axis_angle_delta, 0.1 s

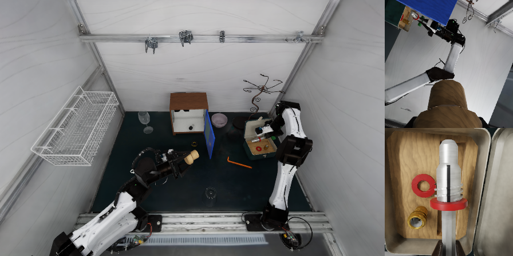R 441 -405 117, 1 13 -99, 97 23 3, 12. L 201 72 280, 45 -89 1, 38 20 90, 54. Camera -130 65 883, 64 -1 -77, -1 -100 1

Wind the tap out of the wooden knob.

right position: 0.2 0.2 -2.5; rotation: 0.63 0.54 -0.56 7.1; gripper: 0.0
left gripper: 1.3
